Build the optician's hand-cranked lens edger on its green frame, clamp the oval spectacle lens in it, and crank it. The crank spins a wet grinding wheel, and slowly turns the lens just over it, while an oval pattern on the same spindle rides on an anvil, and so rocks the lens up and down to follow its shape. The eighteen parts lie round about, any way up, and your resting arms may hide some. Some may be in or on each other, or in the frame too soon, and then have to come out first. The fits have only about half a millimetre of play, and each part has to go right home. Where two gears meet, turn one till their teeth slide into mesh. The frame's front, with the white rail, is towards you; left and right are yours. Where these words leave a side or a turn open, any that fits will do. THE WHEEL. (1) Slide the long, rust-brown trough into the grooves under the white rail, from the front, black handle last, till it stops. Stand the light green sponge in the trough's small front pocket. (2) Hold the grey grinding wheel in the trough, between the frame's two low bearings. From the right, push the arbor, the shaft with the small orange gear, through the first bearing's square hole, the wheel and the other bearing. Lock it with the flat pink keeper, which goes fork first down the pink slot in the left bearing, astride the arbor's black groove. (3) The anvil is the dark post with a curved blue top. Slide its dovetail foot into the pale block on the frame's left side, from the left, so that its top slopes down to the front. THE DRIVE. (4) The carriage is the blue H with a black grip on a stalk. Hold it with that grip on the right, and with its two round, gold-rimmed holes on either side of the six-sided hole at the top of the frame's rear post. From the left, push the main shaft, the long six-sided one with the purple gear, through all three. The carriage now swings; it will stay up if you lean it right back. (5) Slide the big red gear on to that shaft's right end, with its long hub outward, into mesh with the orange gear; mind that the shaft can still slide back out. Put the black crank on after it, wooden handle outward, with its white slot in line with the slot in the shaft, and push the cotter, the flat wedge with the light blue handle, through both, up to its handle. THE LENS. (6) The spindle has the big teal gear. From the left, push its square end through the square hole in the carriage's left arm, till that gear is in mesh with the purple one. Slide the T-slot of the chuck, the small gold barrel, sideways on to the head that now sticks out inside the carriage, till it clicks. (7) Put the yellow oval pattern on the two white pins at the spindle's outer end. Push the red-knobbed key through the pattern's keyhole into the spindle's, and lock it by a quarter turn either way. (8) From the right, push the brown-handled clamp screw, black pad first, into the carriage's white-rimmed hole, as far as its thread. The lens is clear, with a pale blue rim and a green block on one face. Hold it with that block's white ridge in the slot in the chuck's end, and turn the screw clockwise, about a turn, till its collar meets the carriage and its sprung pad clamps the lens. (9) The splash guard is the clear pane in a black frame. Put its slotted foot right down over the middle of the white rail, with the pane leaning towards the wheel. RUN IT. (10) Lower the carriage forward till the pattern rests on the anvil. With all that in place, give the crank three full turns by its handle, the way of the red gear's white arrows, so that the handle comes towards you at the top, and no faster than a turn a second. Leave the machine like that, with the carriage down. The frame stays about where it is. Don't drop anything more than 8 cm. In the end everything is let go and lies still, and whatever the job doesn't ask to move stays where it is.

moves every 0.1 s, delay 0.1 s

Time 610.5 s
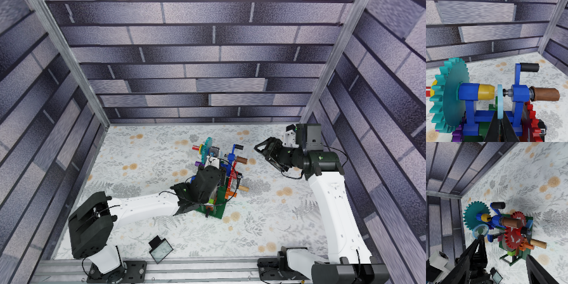C551 R549650363456567560570567476066 L512671370530532590595497470004

R531520496494514490500 L501508507501499503497
R524518497495511492500 L500504504
R516516498495507495500 L499502502
R511515498495505496500 L498502502
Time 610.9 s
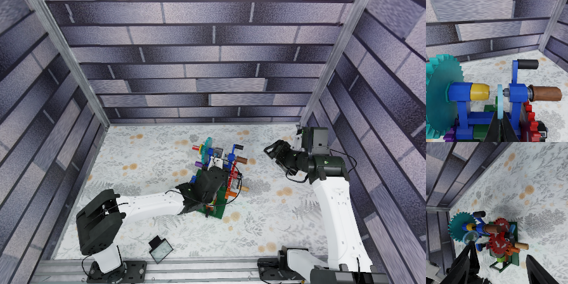C551 R556652362467571562571562468066 L513673371530532590595498469004

R508514499496504497500 L498503502
R506513499496503497500 L498503502
R505513499496503498500 L498503502
R505513499496503498500 L498503502
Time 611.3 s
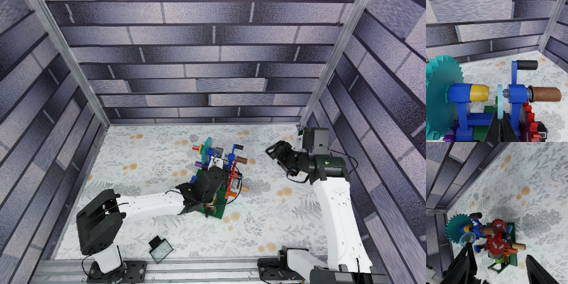C551 R557653362468572562572561466066 L513673371530532590595499469004

R504511499497502498500 L498502501
R503507500 L498501501
R501503500
hold
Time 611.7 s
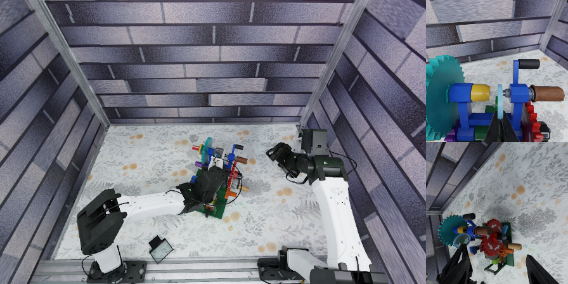C551 R558655362471574561572559464066 L513673371529532590595500470004

hold
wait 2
L500501502500501500497
L501502504501502500497
L502504506
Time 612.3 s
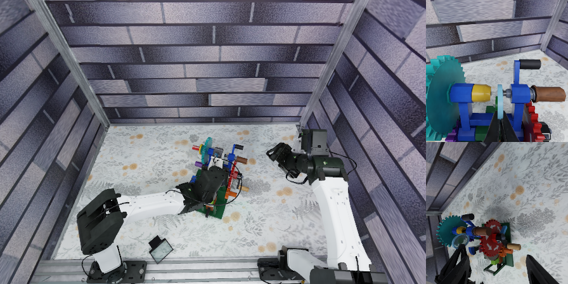C551 R558656362471574561572559463066 L512673372528532590595500470004

L504506506501503500497
L505508505500504500497
L505506503500504500497
L505506503499503500497
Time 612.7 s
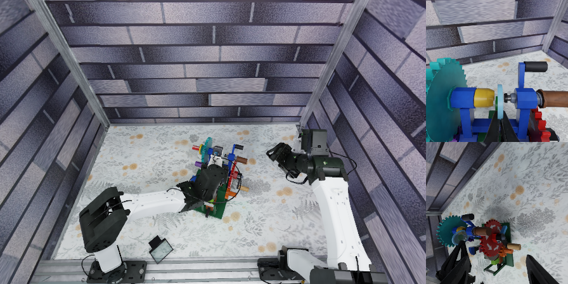C551 R558656362471574561572559463066 L512674375528531591595501470004

L506507503
L507508504
L508506505
L507505506
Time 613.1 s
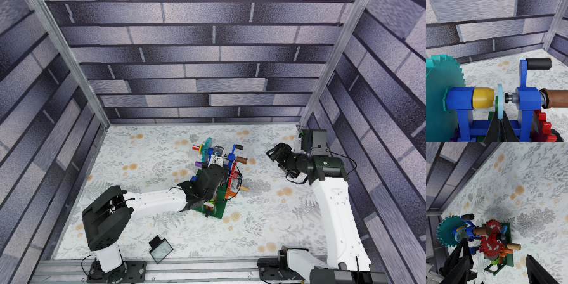C551 R558656362471574561572559463066 L513676376529532590595501469004

L505507507
L505506507
L505503506
L505500504
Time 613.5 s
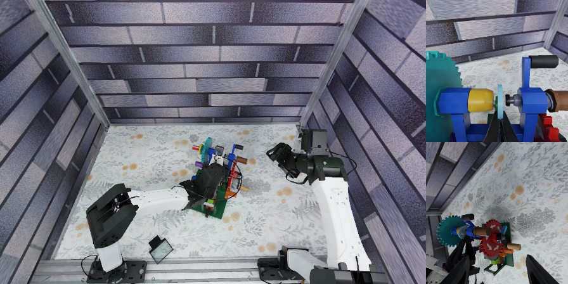C551 R558656362471574561572559463066 L513679378529533590595501469004

L504498502
L504498501
L503498500
L503498500
L503498500
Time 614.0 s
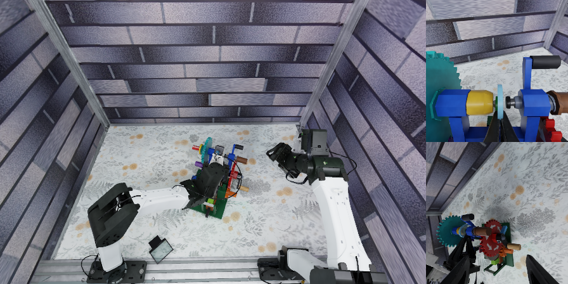C551 R558656362471574561572559463066 L514679378529532590595501469004

L503499500
L503499500
hold
hold
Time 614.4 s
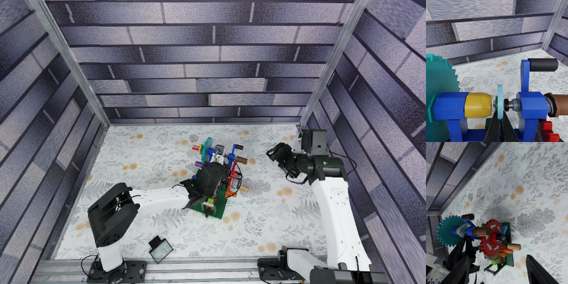C551 R558656362471574561572559463066 L514679379530532590595500468004

hold
hold
R495495507512488495500
R491491513524476490500
R488493514536466482500
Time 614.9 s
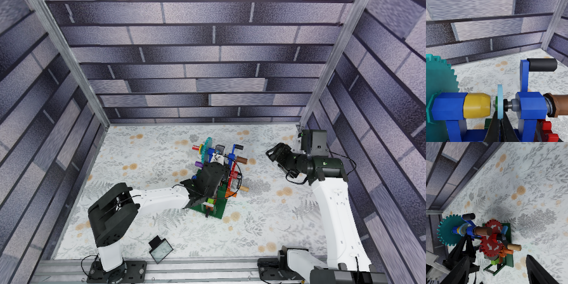C551 R557656362468571563576559472066 L514679379531532590595500468004

R487492515544460477500
R487493513548459473500
R487491514551460471500
R488492512552463469500
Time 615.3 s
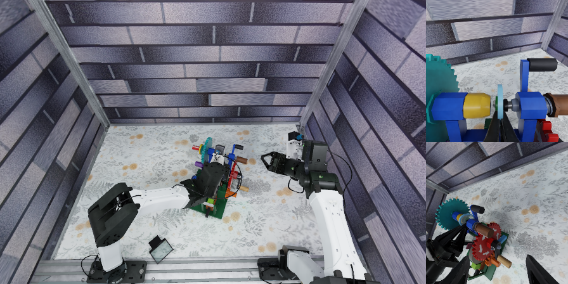C551 R553660364455553572587545522066 L514679379531532590595500468004

R488492511554464468500
R488491509556466467500
R488491509557468467500
R488492507558470467500
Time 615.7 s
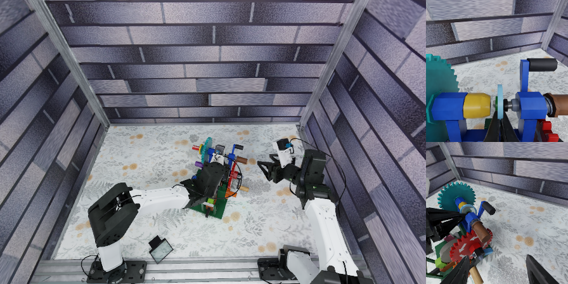C551 R550664365442533574579502561066 L514679379531532590595500468004

R488493506558471466500
R489496506558473466500
R489497504559474466500
R490500503559475468500
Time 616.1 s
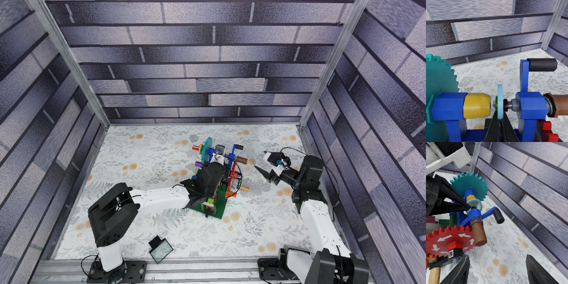C551 R547667366429515569554449567066 L514679379531532590595500468004

R490501501560476468500
R490503501560478470500
R490505500559479471500
R491507500556480474500
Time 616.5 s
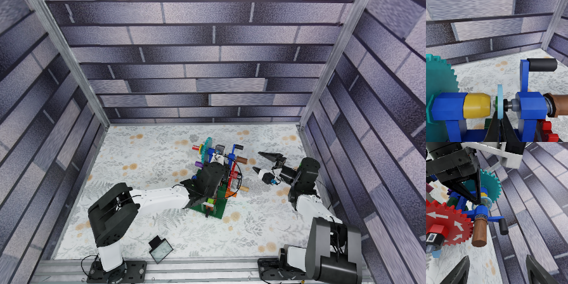C551 R544672367417503555522410538066 L514679379531532590595500468004

R492508500553481476500
R493508501547483480500
R494506503543485483500
R495503505536488487500
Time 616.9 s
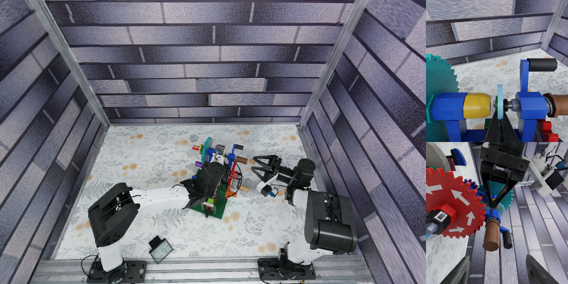C551 R542677367408499540500400497066 L514679379531532590595500468004

R496503505530490490500
R498503506521493493500
R498503507514495495500
R498501506508497497500
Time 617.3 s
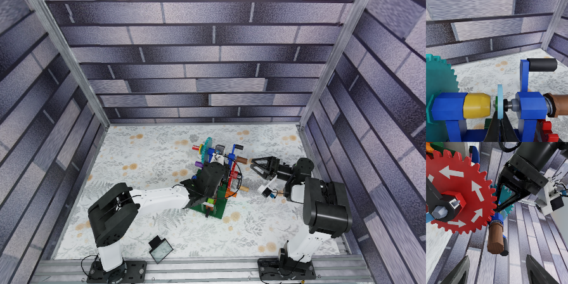C551 R542679369405497532494404474066 L514679379531532590595500468004

R499501505504498498500
R499503505
R499503505
R499503506
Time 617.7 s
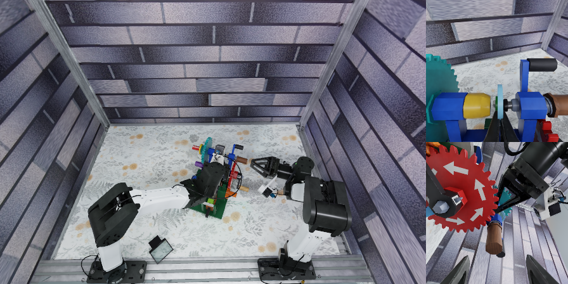C551 R542678369405497530492406468066 L514679379531532590595500468004

R499503505
R499504503
R500503502
hold
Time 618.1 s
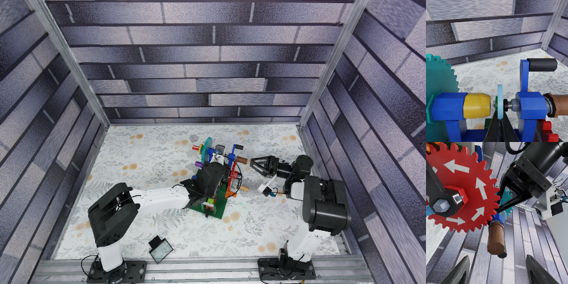C551 R542679370404498529493405470066 L514679379531532590595500468004

hold
hold
hold
R495499504500502501500
R490499508500504502500
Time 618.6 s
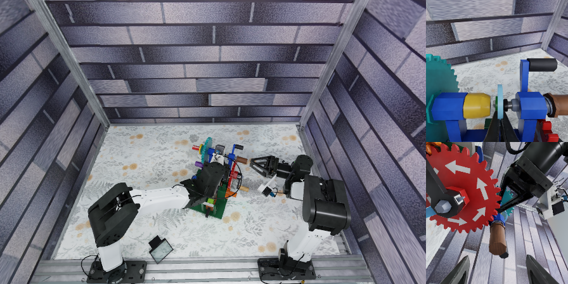C551 R542680370404498529493405470066 L514679379531532590595500468004

R490499508500504502500
R491498508501504501500
R494497506501503500500
R493498506
